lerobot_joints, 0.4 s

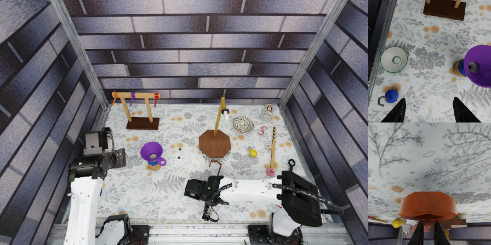R joints 71 97 59 -54 31 -87, 170 -73 59, 46 -19 -87, 37 93 0, 14. L joints 8 54 63 -64 0 0, 239 334 229, 56 8 -82, 13 -99 0, 61. Camera -120 59 893, 63 0 -78, 0 -100 0
{"right_j1.pos": 71.0, "right_j2.pos": 96.5, "right_j3.pos": 59.0, "right_j4.pos": -54.1, "right_j5.pos": 30.7, "right_j6.pos": -86.8, "right_grip.pos": 15, "left_j1.pos": 7.6, "left_j2.pos": 54.5, "left_j3.pos": 63.4, "left_j4.pos": -63.8, "left_j5.pos": 0.4, "left_j6.pos": -0.2, "left_grip.pos": 64}

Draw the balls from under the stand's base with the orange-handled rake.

{"right_j1.pos": 71.5, "right_j2.pos": 99.4, "right_j3.pos": 57.5, "right_j4.pos": -48.9, "right_j5.pos": 30.5, "right_j6.pos": -87.5, "right_grip.pos": 0, "left_j1.pos": 7.6, "left_j2.pos": 54.5, "left_j3.pos": 63.4, "left_j4.pos": -63.8, "left_j5.pos": 0.4, "left_j6.pos": -0.2, "left_grip.pos": 65}
